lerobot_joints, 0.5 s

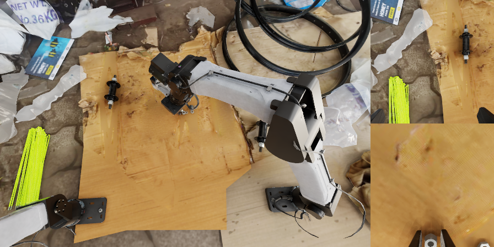R joints 48 139 118 -56 0 2, 348 31 14, 14 17 -98, 72 -70 -1, 21. L joints 14 77 101 -85 6 12, 276 409 307, 49 2 -87, 1 -100 -1, 95. Camera 76 7 547, 35 -2 -94, -5 -100 1
{"right_j1.pos": 48.3, "right_j2.pos": 139.3, "right_j3.pos": 117.9, "right_j4.pos": -56.0, "right_j5.pos": -0.2, "right_j6.pos": 2.3, "right_grip.pos": 22, "left_j1.pos": 13.6, "left_j2.pos": 77.0, "left_j3.pos": 100.8, "left_j4.pos": -84.7, "left_j5.pos": 6.0, "left_j6.pos": 11.8, "left_grip.pos": 100}

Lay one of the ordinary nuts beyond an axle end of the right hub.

{"right_j1.pos": 48.4, "right_j2.pos": 139.7, "right_j3.pos": 117.0, "right_j4.pos": -55.1, "right_j5.pos": -0.2, "right_j6.pos": 2.1, "right_grip.pos": 0, "left_j1.pos": 13.6, "left_j2.pos": 77.0, "left_j3.pos": 100.8, "left_j4.pos": -84.7, "left_j5.pos": 6.0, "left_j6.pos": 11.8, "left_grip.pos": 100}
